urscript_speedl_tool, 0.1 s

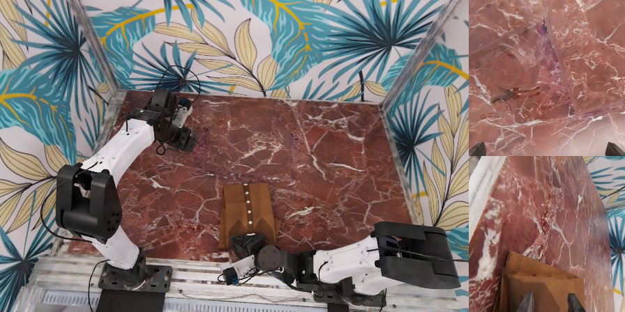R 17 813 224, -73 45 52, -11 -82 56, 28. L -157 732 537, 20 88 44, 92 -1 -40, 93. Camera 884, 2 84 54, 100 -2 0

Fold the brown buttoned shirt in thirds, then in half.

speedl(in_tool([0.000, -0.006, 0.000, 0.04, 0.02, -0.02]), a=5) # right
rq_move(178) # right
speedl(in_tool([0.000, 0.000, 0.000, 0.00, 0.00, 0.00]), a=5) # left
rq_move(0) # left
